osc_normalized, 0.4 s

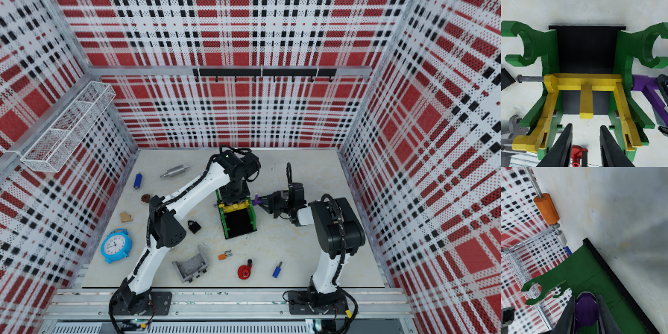R 372 -118 59, 44 80 -40, -51 -14 -85, 20. L 322 -12 146, 11 4 -99, 29 -96 0, 26. Camera -124 -71 879, 65 0 -76, 0 -100 0

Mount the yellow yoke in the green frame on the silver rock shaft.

[-0.006, 0.015, -0.001, 0.005, -0.001, 0.003, 1.00, 0.000, 0.000, 0.000, 0.000, 0.000, 0.000, 0.46]
